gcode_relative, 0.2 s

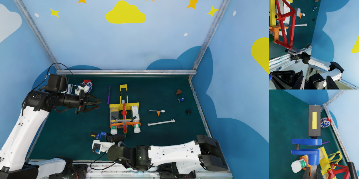R 132 71 208, 70 61 -37, 64 -31 70, 7. L 232 109 350, 15 -86 -48, 23 -45 87, 34. Camera -99 -61 871, 63 -1 -78, -1 -100 0

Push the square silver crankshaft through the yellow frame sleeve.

T1 G91 G1 X-4.1 Y-15.5 Z13.4 A0.2 B-4.1 C3.7 S0.0
T2 G91 G1 X-6.8 Y-6.8 Z7.5 A-2.7 B4.9 C-0.6 S33.7
